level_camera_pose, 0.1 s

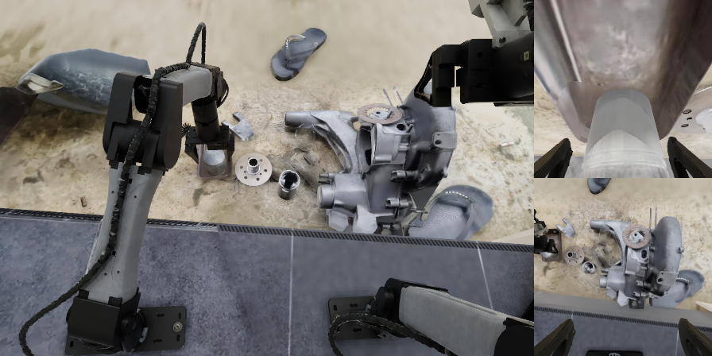R 260 305 268, -4 89 46, 100 1 6, 93. L -126 727 383, 2 95 -30, 100 0 6, 84. Camera 776, 3 91 41, 100 -3 0
R565576317496589546600501506093 L469682346502595470600500506084

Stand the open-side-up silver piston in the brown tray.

L471670345502596472600499503093
